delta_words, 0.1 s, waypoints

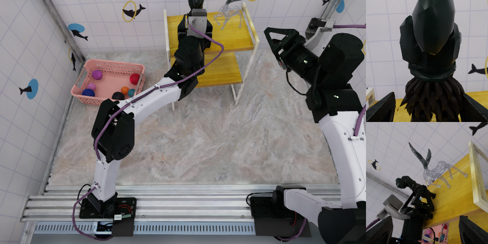R 221 415 487, -51 3 86, 52 81 28, 64. L 18 459 640, 1 -22 98, 100 3 0, 60. Camera 845, -4 87 49, 100 4 0

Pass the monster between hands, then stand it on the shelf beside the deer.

R right 0 ccw 1 open 1 L right 1 up 33 near 57 tipaway 5 cw 1 tipright 3 close 1
